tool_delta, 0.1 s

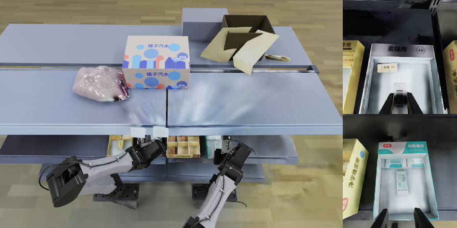R 253 880 348, 0 71 70, 100 0 0, 34. L -107 893 388, -2 70 72, 100 0 3, 17. Camera 971, 1 84 54, 100 -1 0

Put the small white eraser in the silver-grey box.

R500500500500500500501 L495501520499490501483
